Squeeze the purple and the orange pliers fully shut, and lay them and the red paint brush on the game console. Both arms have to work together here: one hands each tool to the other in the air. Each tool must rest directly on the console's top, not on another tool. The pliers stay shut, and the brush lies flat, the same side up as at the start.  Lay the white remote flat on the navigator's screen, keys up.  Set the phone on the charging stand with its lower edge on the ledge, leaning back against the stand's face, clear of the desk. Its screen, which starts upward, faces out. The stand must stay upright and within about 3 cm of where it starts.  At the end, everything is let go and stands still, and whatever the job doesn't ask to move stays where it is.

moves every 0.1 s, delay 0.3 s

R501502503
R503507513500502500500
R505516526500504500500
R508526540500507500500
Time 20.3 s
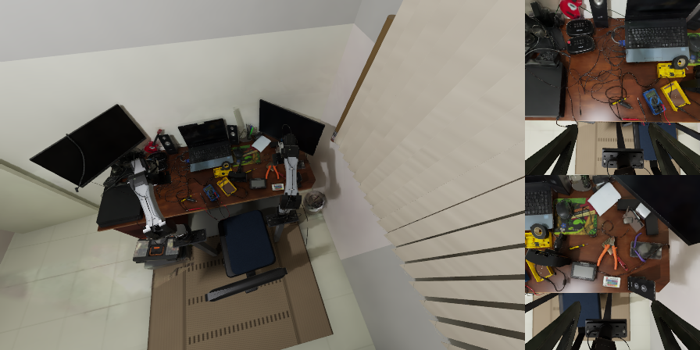C559 R532740416493590542598498520092 L355731380485585551598505521092

R512537548500510500500
R516545552500513500500
R519553552499515500500
R521560551498516500500
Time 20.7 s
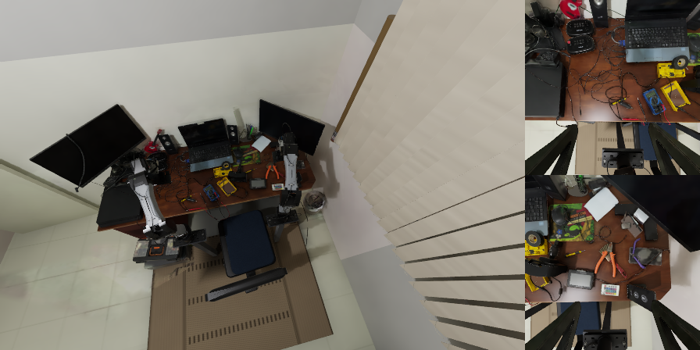C559 R533746426494590544598498517092 L355731380485585551598505521092

R522565547499516500500
R523567541499516500500
R523566533499516500500
R522563526499516500500
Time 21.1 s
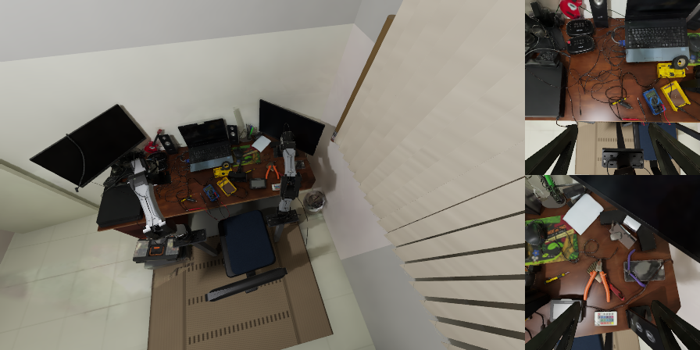C559 R537764446500589546600498504092 L355731380485585551598505521092

R520558519500515500500
R517549513500513500500
R514538507499511499500
R511524504500508499500
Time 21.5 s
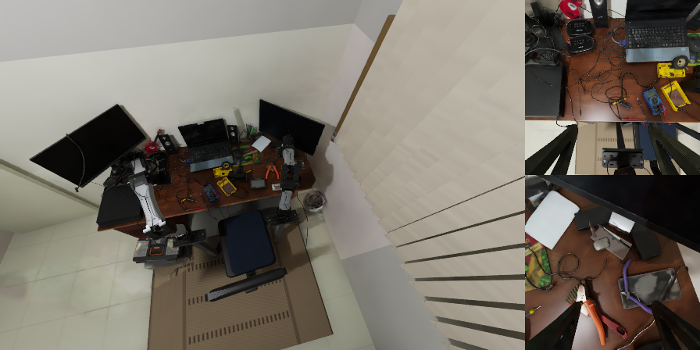C559 R543786459507588547599498490092 L355731380485585551598505521092

R508512502500505499500
R506505501500504500500
R506503502
R505502502
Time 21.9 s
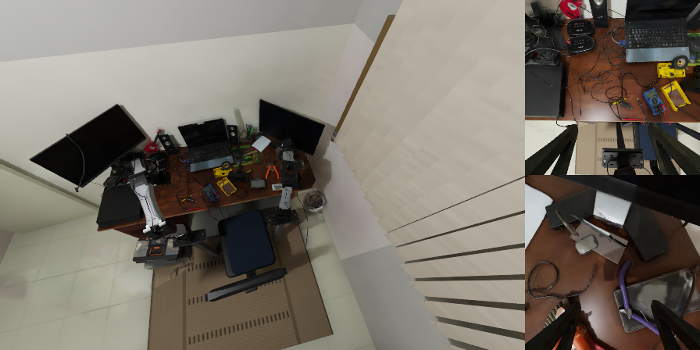C559 R546798461511588546598497481092 L355731380485585551598505521092

R505502502
R504502502
R504501502
R502500502
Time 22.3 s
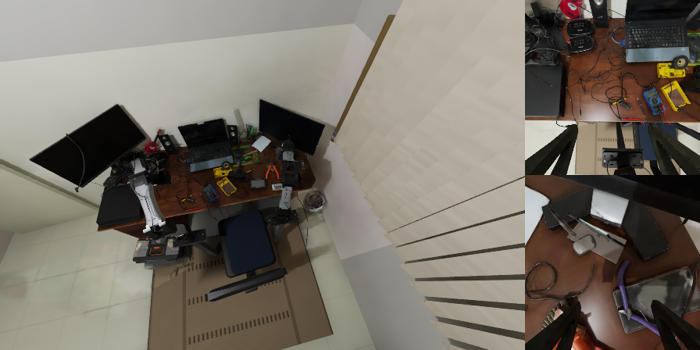C559 R546798461512588546598498480092 L355731380485585551598505521092

R501499502
R501498502
R500499501
hold
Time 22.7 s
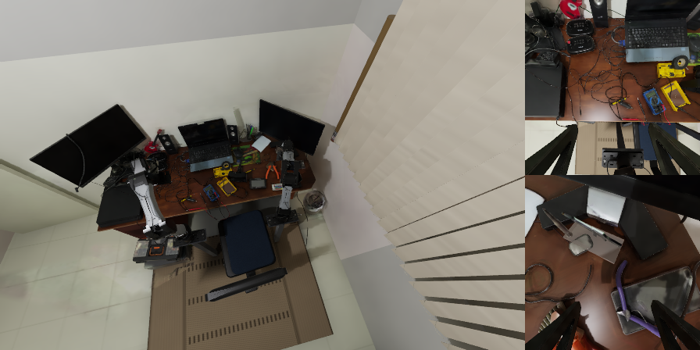C559 R547799461513588545598497478092 L355731380485585551598505521092

R500498501
hold
R500498501
R500498501
R500498501
hold
hold
R500499501
hold
R500498501
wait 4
R500500502500499500491
R501500502500499500491
R502502503500499500477
R502505504500499500481
R502508505499499500471
R502509505498498500479
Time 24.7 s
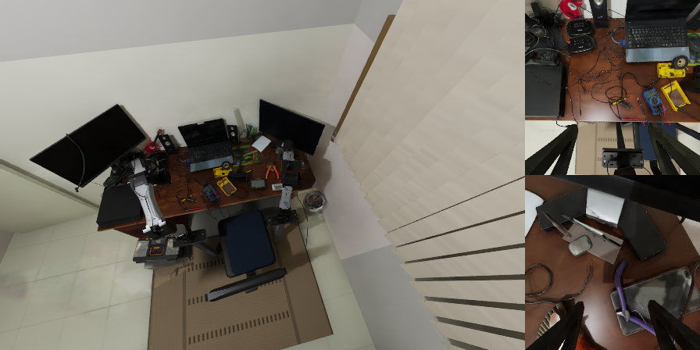C559 R548799461513588545597497478079 L355731380485585551598505521092

R502513508497498500477
R502516509497498500486
R500515507497498500493
R500514505497498500500
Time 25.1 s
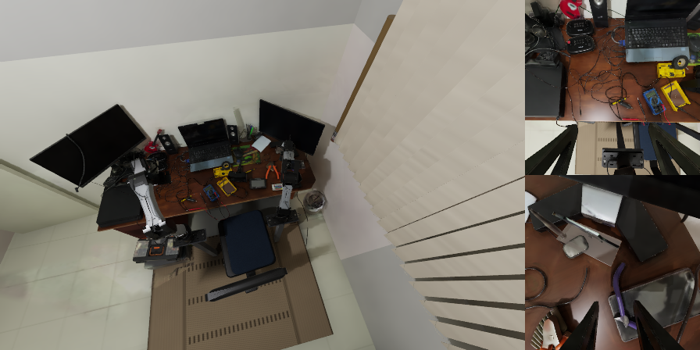C559 R549801462513589544597497477043 L355731380485585551598505521092

R500511506
R500510506
R500510505498498500500
R500508505
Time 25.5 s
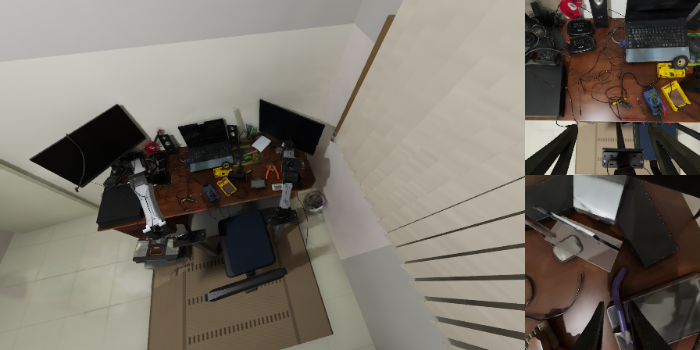C559 R550806464513590542597496477033 L355731380485585551598505521092

R500507505
R500509503
R500509503498498500500
R499507502
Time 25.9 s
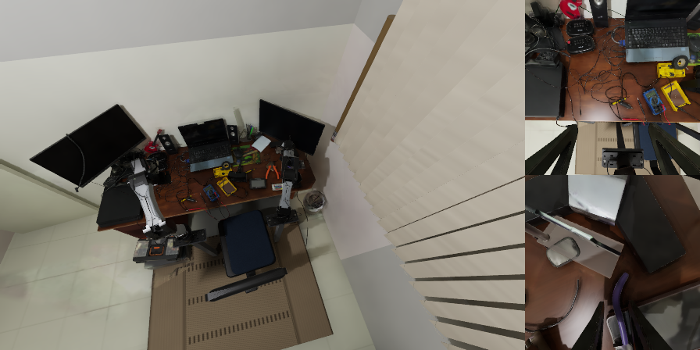C559 R550808466513590541597496477033 L355731380485585551598505521092

R499503502
R499502501
R499502501
R499502501
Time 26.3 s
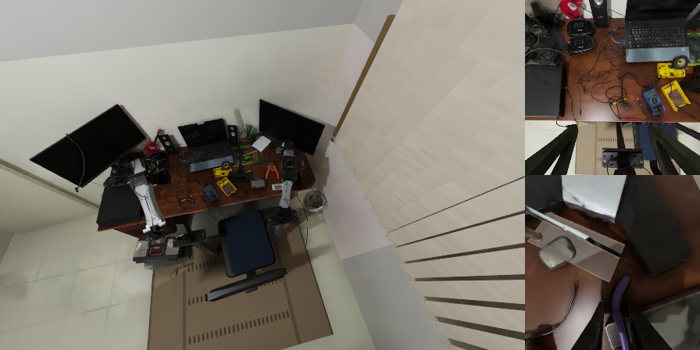C559 R550811467513591540597496477033 L355731380485585551598505521092

R499502500
R499502500
hold
hold
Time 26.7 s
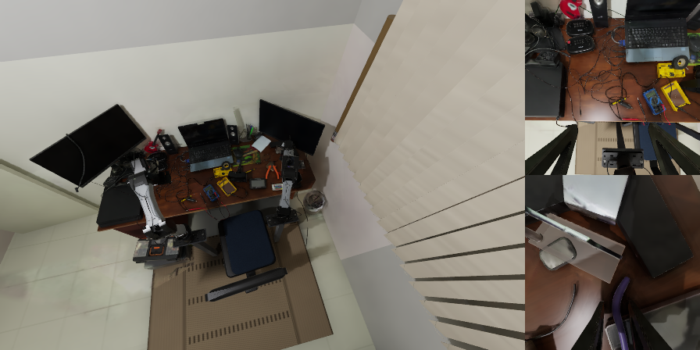C559 R550811467513591540597496478033 L355731380485585551598505521092

hold
hold
R499500499499500501468
R499500499500500501468
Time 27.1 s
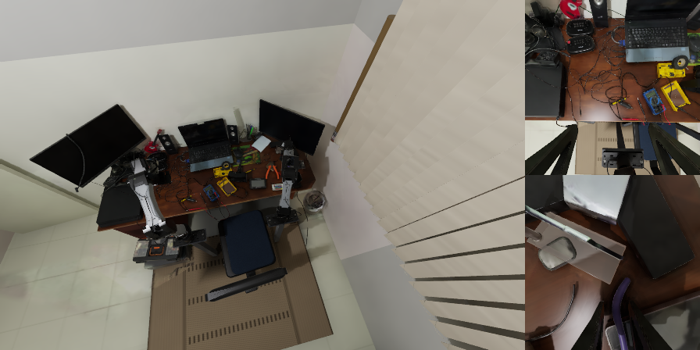C559 R550811467513591540598495479033 L355731380485585551598505521092

R499500500500500500487
R499500500500500500487
R499500500500500500487
hold
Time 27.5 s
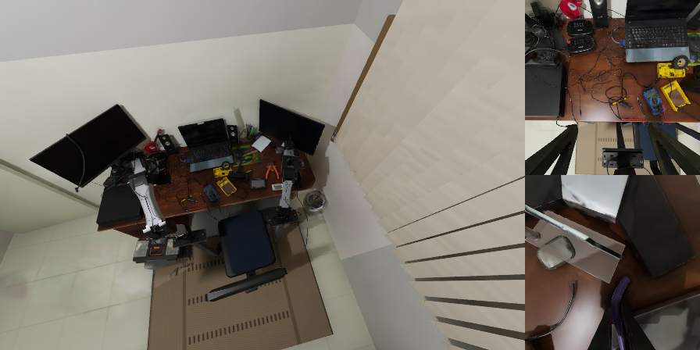C559 R550811467513591539598495479014 L355731380485585551598505521092

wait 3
R500496500502500503490 L502501501502499499500
R500492499504500507490 L504502501504498498500
R500484499508500513490 L506502502508496496500
R501477497511500518490 L510498500511496494500
R497470493513500522490 L514498500514495492500
R495465492514500524490 L516499501515495490500
R478464494512500520490 L517501501515494488500
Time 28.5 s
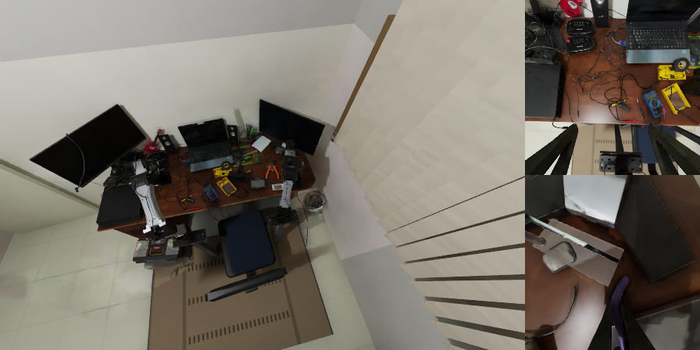C559 R551810468507590543598503479014 L355734381485584553597502524092

R463465496509499516490 L518502502515495487500
R454469494507499512490 L519502503515496487500
R449472492506499510490 L520502503515496486500
R450474488506500511490 L521502502515497486500
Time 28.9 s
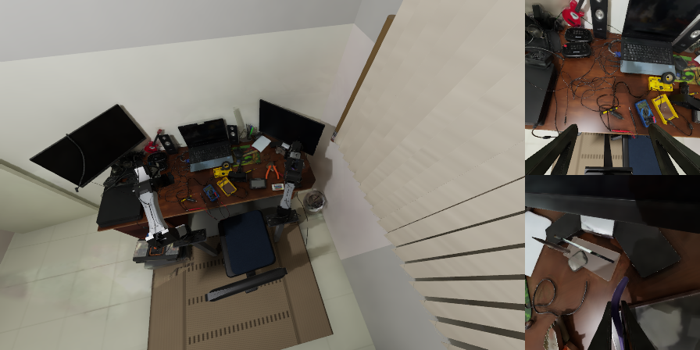C559 R551803467491584553595524478014 L358735382487575564595491529092

R455474486506501512490 L521503502515498485500
R457474484506501513490 L521503502515499484500
R456474483506501514490 L521503502514500484500
R455474483506500515490 L522503502513501483500
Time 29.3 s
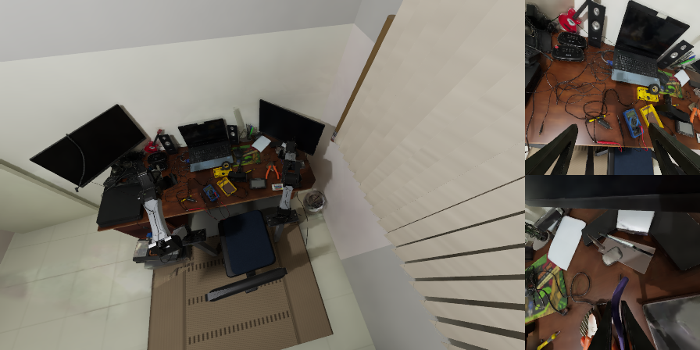C559 R537796467482580558592534482014 L362737383491565576592476531092

R455475482506499515490 L522503502513502483500
R456476482505498515490 L523503502512502483500
R456477481504498516490 L523504502512503483500
R455477481504497516490 L523504502511504482500
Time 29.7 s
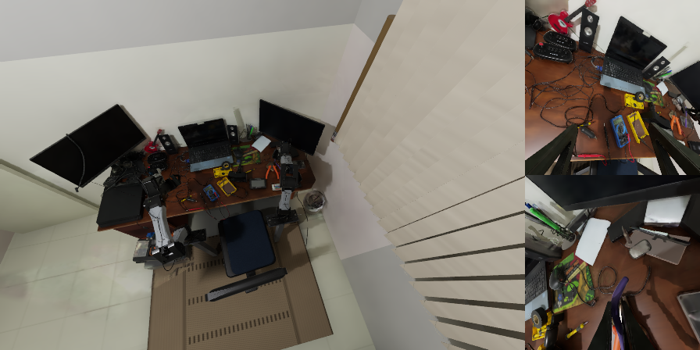C559 R523790464473573563588546485014 L366740384497552585587459528092

R455477480503497516490 L522505501510505482500
R456478480502496516490 L523505501509506481500
R457478480502496516490 L523505501509507481500
R457479480501495517490 L524505501508508481500
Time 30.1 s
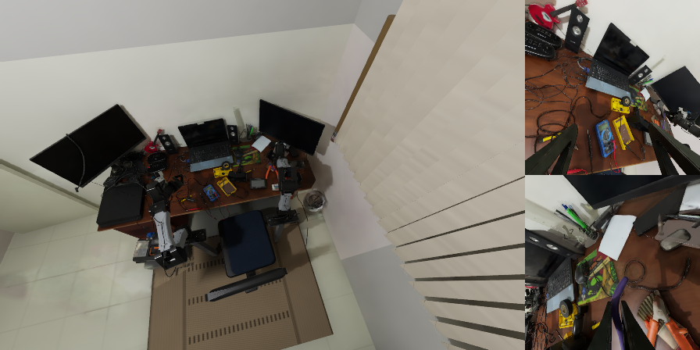C559 R510784461462564567581558491014 L371742386505539592580443520092

R456480479500495517490 L524506501506509481500
R456481479499494517490 L524506501505510481500
R457481479499493516490 L524506500504511481500
R458481479498493516490 L524506500503511481500
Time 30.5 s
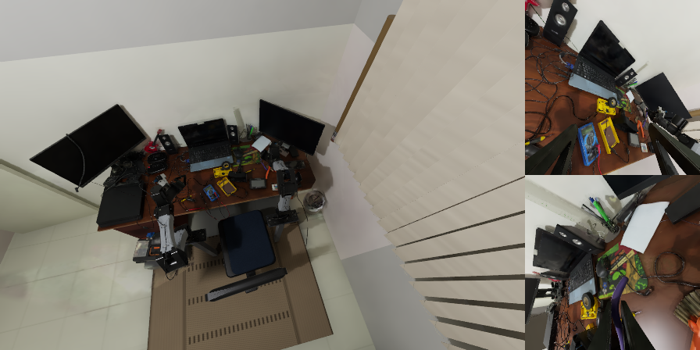C559 R496778458450555567572569497014 L377745387515527595570429509092

R458482478497493516490 L525506499501512481500
R457484477496492516490 L524507500500513481500
R458486477495492515490 L524507500499513481500
R458490477494491515490 L523510500496513481500
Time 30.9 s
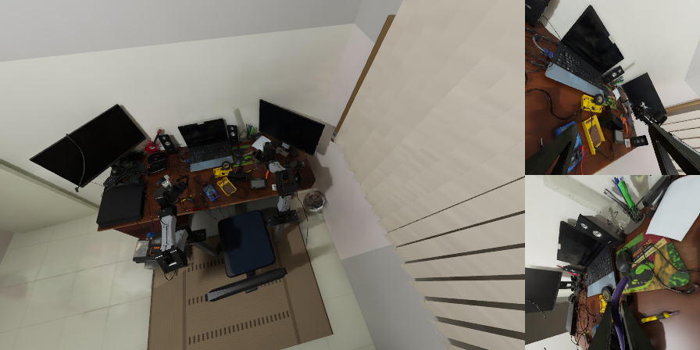C559 R482772455438546563561579502014 L382747389527517595557418498092

R458492478493491514490 L523510499495514482500
R458496479491490514490 L522508499494514483500
R457496480491490513490 L523509499493514483500
R457492481492490513490 L523509499493515483500
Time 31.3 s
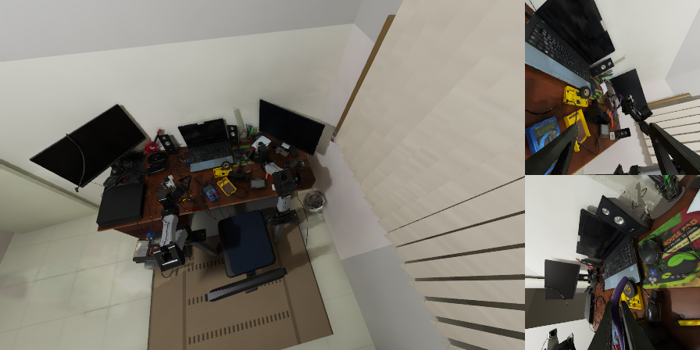C559 R467766450426536557548588507014 L388749390540509591541409491092

R456488481492490513490 L522510499492515484500
R455484482493489514490 L523509500491515485500
R456483483493489514490 L524508500491515485500
R456485483492489513490 L527507504491514487500
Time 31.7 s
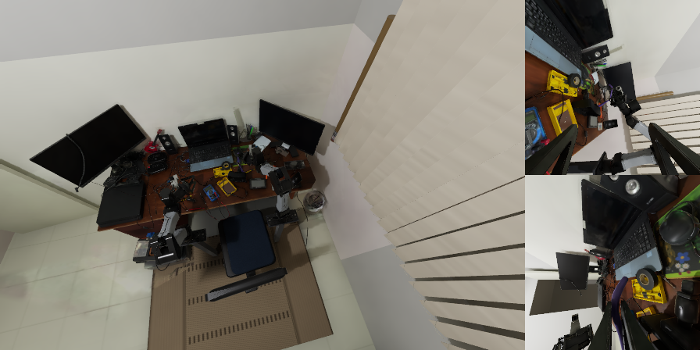C559 R454766444417530547536593504014 L394753392552506585524403492092

R456487483492489512490 L528508508491512488500
R455487482492488512490 L526505511493509491500
R455487482492488512490 L522500513495505494500
R456487483492488512490 L516494513499502497500
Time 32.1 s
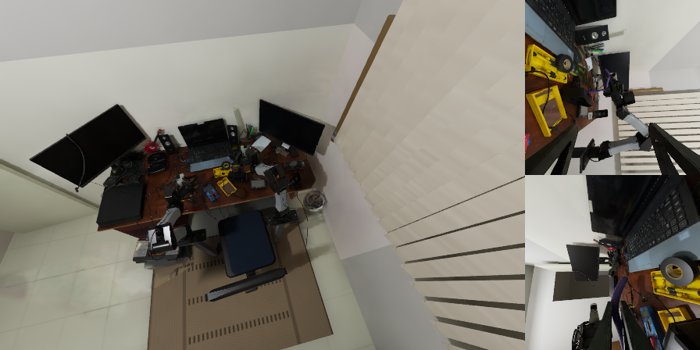C559 R440763440409522536524597502014 L402756394564503577510401496092

R456487483491488511490 L510487515503500499500
R457487483492488511490 L504484513505499500500
R461487483493489510490 L501485510504499500500
R471490486494491508490 L501485507505499500500
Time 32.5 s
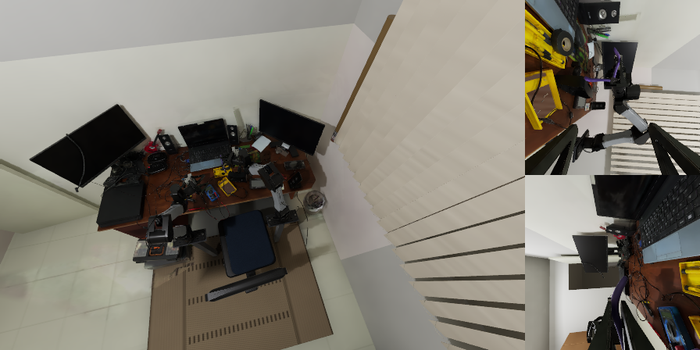C559 R425760435404513524512599498014 L409761396571506571503400505092

R476491488494492506490 L501485506505499500500
R479490490496493506490 L501486506504499500500
R479489490497493506490 L501487505504499500500
R481490489497494505490 L500489504504500500500
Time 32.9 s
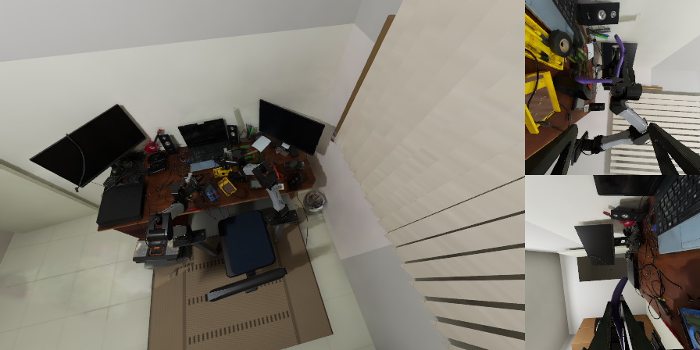C559 R414759431401505514504600492014 L410761398570505571503400505092

R484492490498495504490 L500493502
R487492491499495504490 L500496501
R488492492499496504490
R488492492499496504490
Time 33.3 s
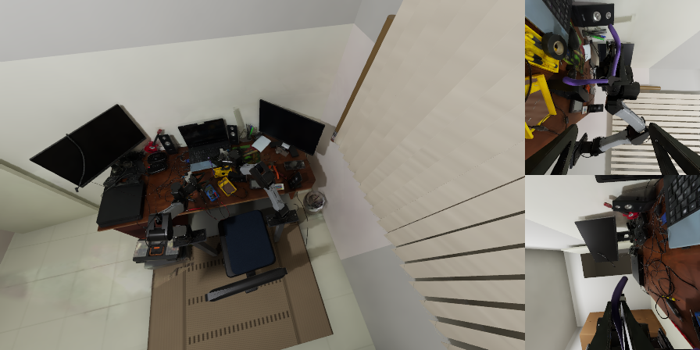C559 R408758430400501508500599489014 L410758399570503572503400502092

R488492492499496504490
R489492492499496504490
R492493493499497503490
R494494494
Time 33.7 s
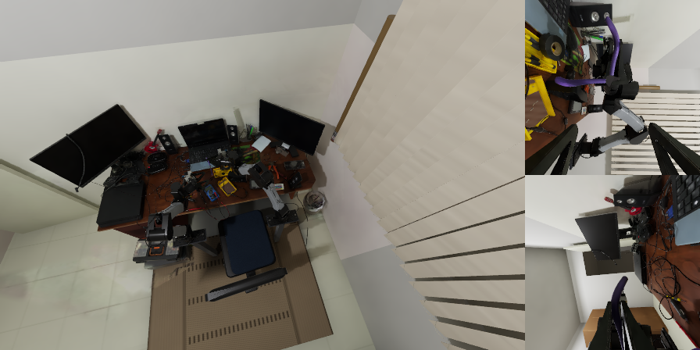C559 R406757429400498506498599488014 L410758399570503572503400501092

R496493494
R496493494
R496493494
R496493494
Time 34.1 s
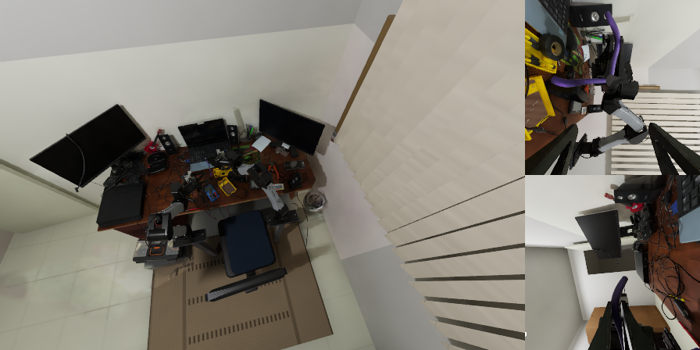C559 R404757428400497504496599486014 L410758399570503572503400501092

R497494495
R498496497
R499497500
R500498500
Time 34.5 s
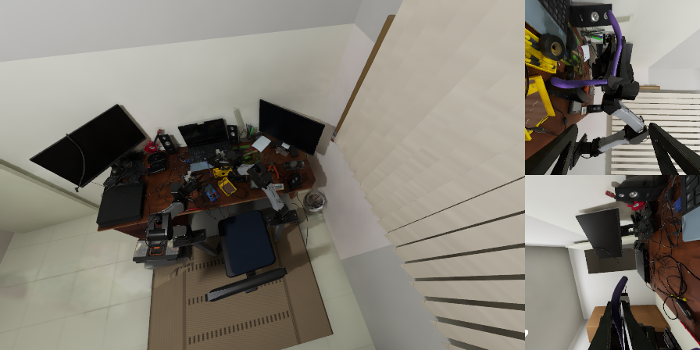C559 R403756427400496503496599486014 L410757399570503572503400501092

hold
hold
hold
L504501505500499501500
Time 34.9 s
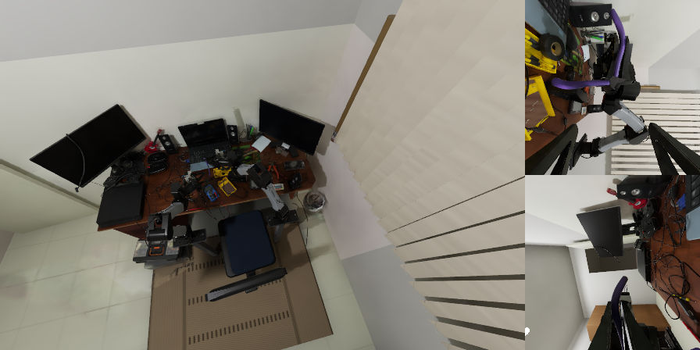C559 R403755427400495503495599487014 L410757399570503572503400501092

L507501510501499502500
L514502518502499504500
L517503524503498505500
L510501529504498505490
L501501531503497505490
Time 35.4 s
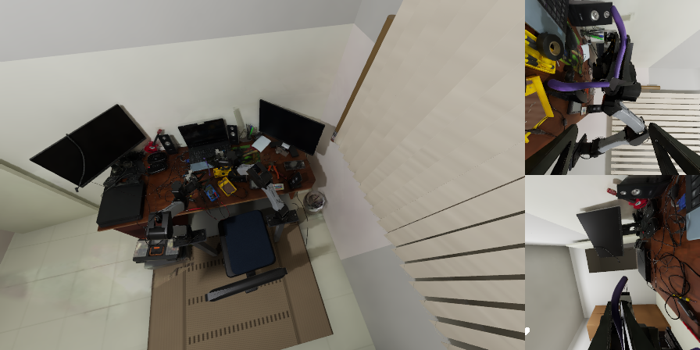C559 R403755427400495503495599487014 L412758401570503571503400501092

L493500529503498504484
L490500525502499503489
L491502517501499502495
L491500513501499502491
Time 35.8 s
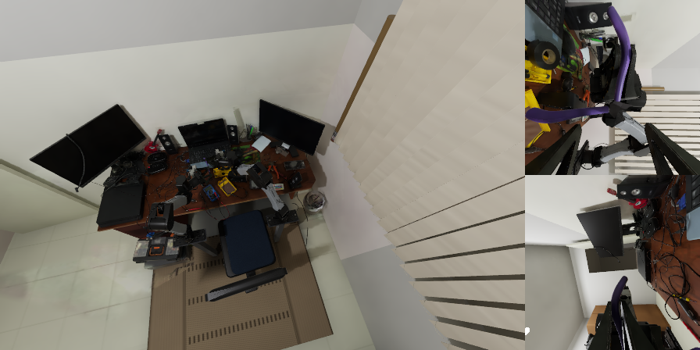C559 R403755427400495503495599487014 L415758411570504572506400500080

L492501510501500501491
L492501510501501501495
L492501509
L495501505
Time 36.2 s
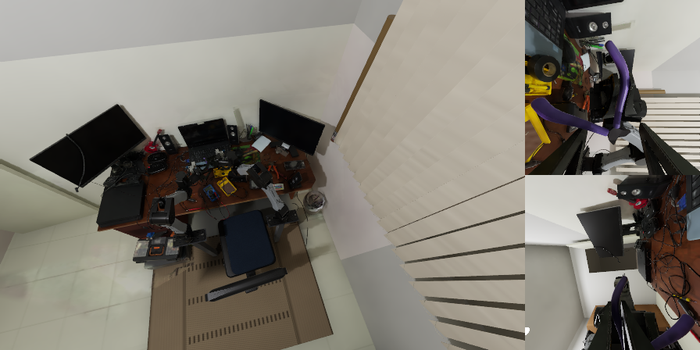C559 R403755427400495503495599487014 L412757417568504573507400499066

L495500505501500501494
L495501505501500501494
L494500507
L494500507
